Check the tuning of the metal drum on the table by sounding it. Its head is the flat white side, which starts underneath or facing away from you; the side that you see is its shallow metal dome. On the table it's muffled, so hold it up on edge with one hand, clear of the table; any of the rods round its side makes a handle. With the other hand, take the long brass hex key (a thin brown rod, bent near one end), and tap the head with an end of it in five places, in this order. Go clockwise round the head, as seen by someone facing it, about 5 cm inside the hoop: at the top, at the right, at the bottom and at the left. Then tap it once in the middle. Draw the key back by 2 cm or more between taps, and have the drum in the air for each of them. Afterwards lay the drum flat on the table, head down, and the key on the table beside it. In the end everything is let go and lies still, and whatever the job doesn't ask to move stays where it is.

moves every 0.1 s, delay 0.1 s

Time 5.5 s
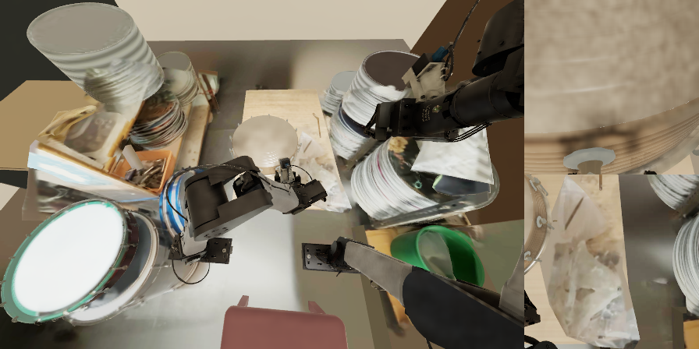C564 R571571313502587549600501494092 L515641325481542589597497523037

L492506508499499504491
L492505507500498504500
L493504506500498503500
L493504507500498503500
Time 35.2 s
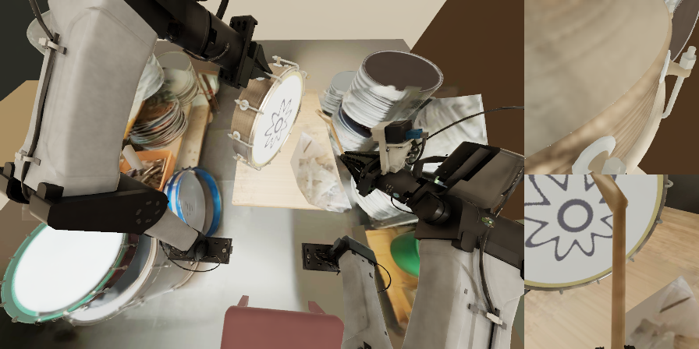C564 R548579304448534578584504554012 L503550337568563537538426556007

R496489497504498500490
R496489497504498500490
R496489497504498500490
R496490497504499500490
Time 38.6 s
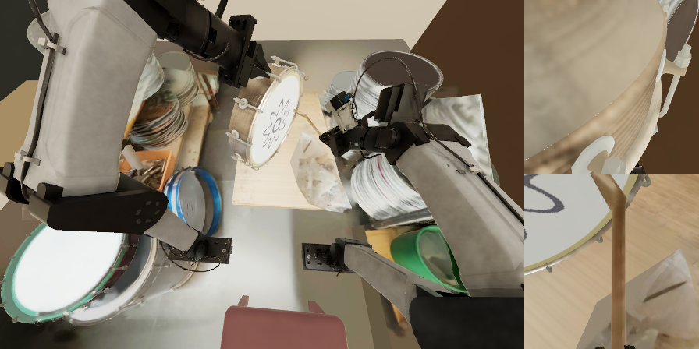C564 R544595331456565562582502557012 L502550337567563539538426555007

R530488481503501501490 L504500496498503498493
R533494467503500499490 L504500496498503498493
R521496460505497497490 L503500497
R496512453502494495490 L502500498
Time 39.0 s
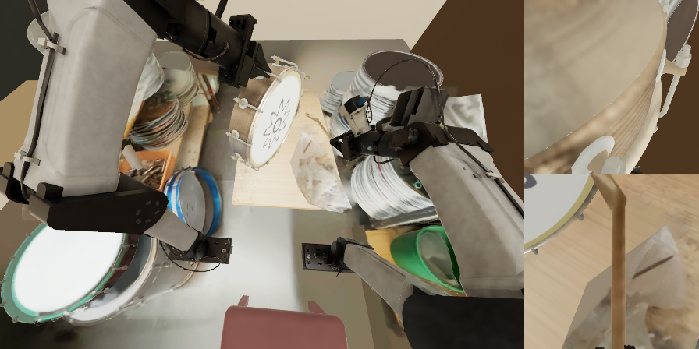C564 R553596326460568561586505550012 L502550337568563538538426556007

R480526451498494495490
R470532457496495494490
R465533464495497493490
R465526482495500495490
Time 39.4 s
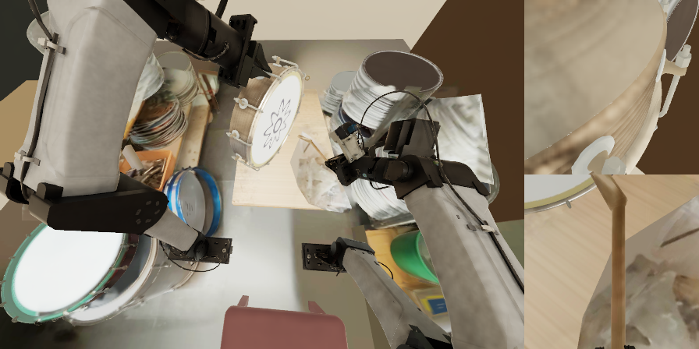C564 R546604311459572556582503557012 L502550337568563538538426556007

R468519497496504496490
R473512509497507498490
R477510513497508499490
R485507512498508499490 L502499501
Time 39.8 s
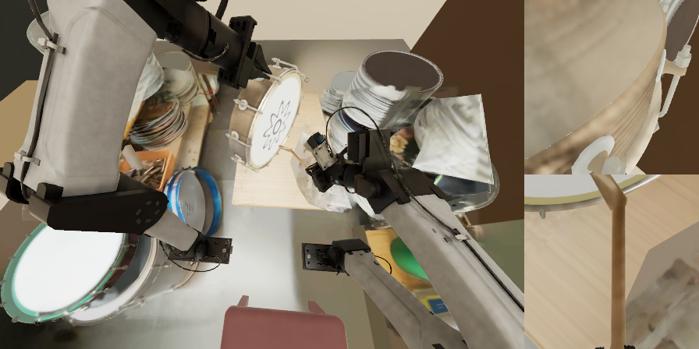C564 R533609310460575552580500560012 L502550337567564537538427556007

R488503511499506500490 L502498500
R512498495501505501490 L504498499
R532494481502503501490 L504498498499502498493
R533485466505501502490 L504498498499502498493
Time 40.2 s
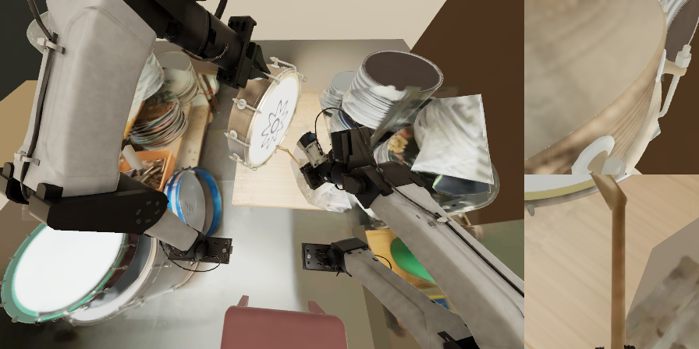C564 R533612311465578551584502554012 L502550337566564539539426555007

R519479459508496503490 L503499499
R494469457511493505490 L501501501
R479463457513494506490 L501501502
R466460464513495507490 L501501502
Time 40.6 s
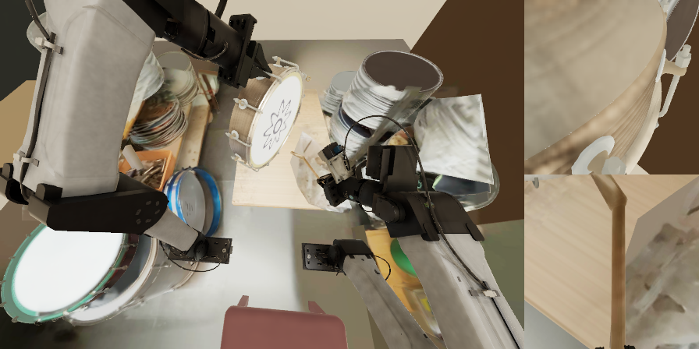C564 R539606297464575555585502553012 L502549336568563537538426555007

R463458471512500508490 L501502502
R466467490508506507490 L501502502
R473477506505512506490 L501502502
R481485521503516504490 L501502502
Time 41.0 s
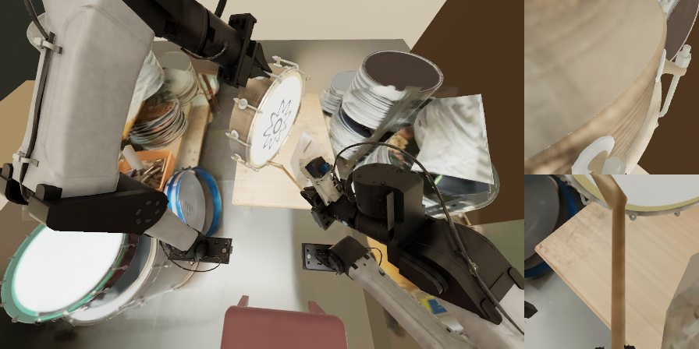C564 R523595286450566556575500566012 L502549336568563537538426555007

R484491526502515502490 L501502503
R489491523503512502490 L501502503
R491489518504508503490 L501502502
R513487500505505503490 L503502501
